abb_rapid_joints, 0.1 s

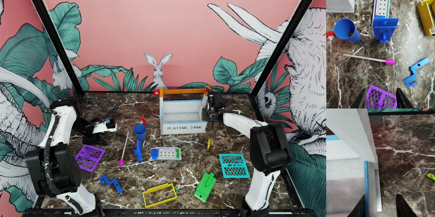R joints 14 110 76 -19 9 14, 481 -208 104, 62 -1 -79, -4 -100 -2, 40. L joints 15 93 80 -82 29 101, 279 290 183, 4 -50 -87, -100 -8 0, 41. Camera -136 48 887, 64 -1 -76, 0 -100 1
T_ROB_R: MoveAbsJ [14.5,109.6,75.9,-18.6,9.4,13.9], vmax, fine, tool0;
T_ROB_R: g_MoveTo 40.0;
T_ROB_L: MoveAbsJ [14.9,92.8,80.4,-82.2,29.4,101.2], vmax, fine, tool0;
T_ROB_L: g_MoveTo 41.0;

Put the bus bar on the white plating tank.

T_ROB_R: MoveAbsJ [15.8,110.0,75.9,-18.5,8.0,10.5], vmax, fine, tool0;
T_ROB_R: g_MoveTo 39.9;
T_ROB_L: g_MoveTo 40.7;
